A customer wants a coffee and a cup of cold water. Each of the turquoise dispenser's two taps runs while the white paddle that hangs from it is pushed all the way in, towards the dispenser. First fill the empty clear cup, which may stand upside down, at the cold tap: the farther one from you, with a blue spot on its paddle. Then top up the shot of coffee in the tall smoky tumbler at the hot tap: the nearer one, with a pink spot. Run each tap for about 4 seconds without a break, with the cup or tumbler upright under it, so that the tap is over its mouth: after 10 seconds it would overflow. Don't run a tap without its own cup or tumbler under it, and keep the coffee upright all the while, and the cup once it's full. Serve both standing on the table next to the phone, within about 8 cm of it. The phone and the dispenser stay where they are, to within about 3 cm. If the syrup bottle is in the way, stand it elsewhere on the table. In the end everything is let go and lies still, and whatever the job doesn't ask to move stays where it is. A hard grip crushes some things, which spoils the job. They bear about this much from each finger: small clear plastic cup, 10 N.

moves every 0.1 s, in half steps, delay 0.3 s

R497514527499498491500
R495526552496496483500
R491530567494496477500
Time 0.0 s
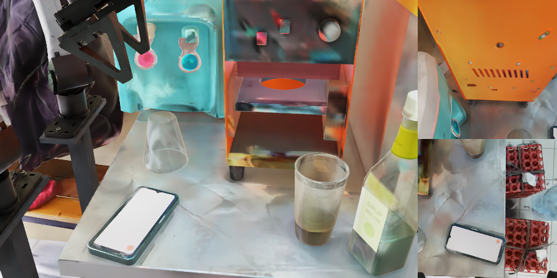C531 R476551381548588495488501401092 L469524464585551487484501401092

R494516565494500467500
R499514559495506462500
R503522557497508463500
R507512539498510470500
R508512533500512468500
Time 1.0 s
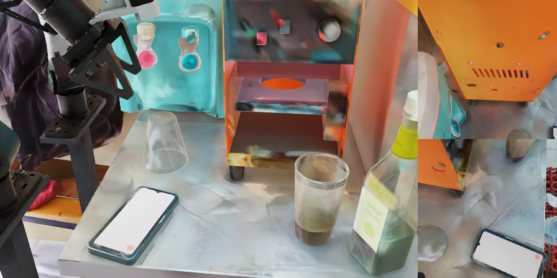C531 R469570408565576500502498400092 L469524464585551487484501401092

R494536541502510464500
R499520527504514471500
R502514523504516468500
R503514525508518465500
R493534536508514465500
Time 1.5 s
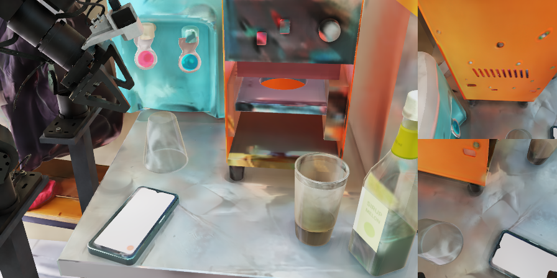C531 R465581418574567503507496400092 L469524464585551487484501401092

R498520521508516470500
R500516522509518467500
R501518526510518466500
R492534537509512464500
R497524524509514472500
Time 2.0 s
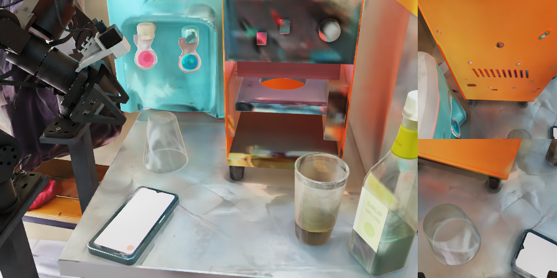C531 R462589426582557503507496400092 L469524464585551487484501401092

R502518520511516470500
R505508521516516470500
R502516523512512472500
R502514520512512475500
R506502513512512479500
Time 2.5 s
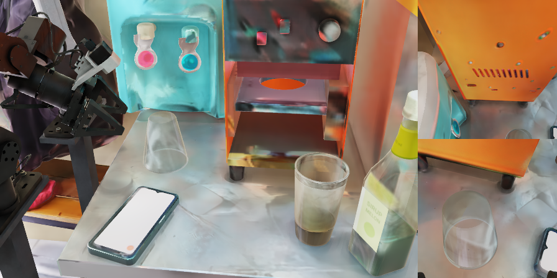C531 R459599434588547505508495400092 L469524464585551487484501401092

R510496508514510481500
R512496504513510484500
R512502499507508485500
R512504499504508488500
R512502499504506488500
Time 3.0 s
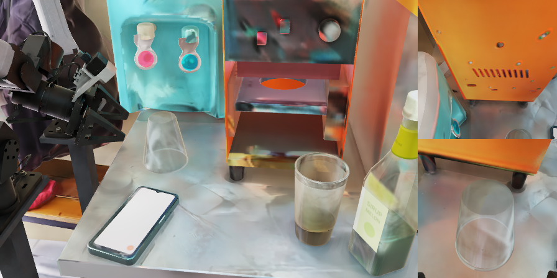C531 R459605439591540504506497400092 L469524464585551487484501401092

R512502499502506489500
R510502498499504488500
R508496494498506490500
R509492492497506492500
R508488490497506492500
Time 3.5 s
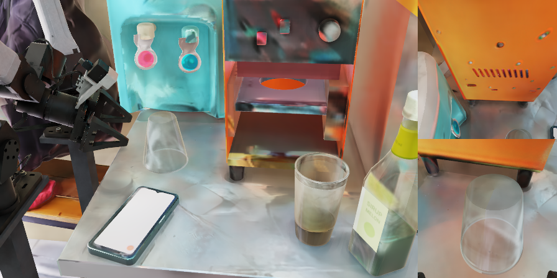C531 R460608441592538506506500400092 L469524464585551487484501401092

R506490488495506493500
R505492487495506493500
R505492487495506493500
R505494487495506493500
R504496488495504496500
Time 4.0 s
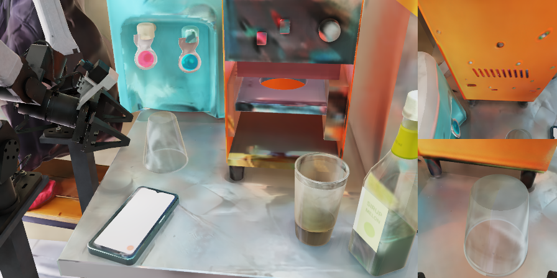C531 R460608441593537506506501400092 L469524464585551487484501401092

R502500492
R499502496
hold
hold
hold
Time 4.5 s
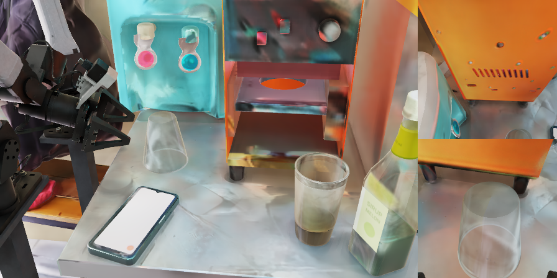C531 R461607440594534503504499400092 L469524464585551487484501401092

hold
R523512498
R544522496
R542520500
R542506522510490500500
R543492538515488497500
R546494534515490497500
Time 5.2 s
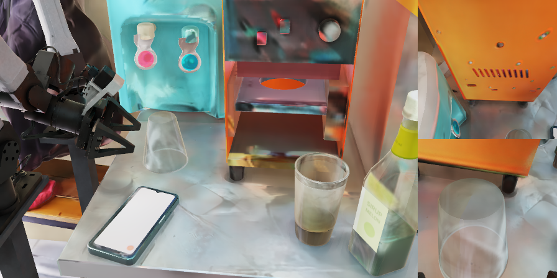C531 R465611434593535495498492400092 L469524464585551487484501401092

R538494534513488498500
R528486537515488497500
R525484536515488497500
R524484535512488496500
R529486531510490498500
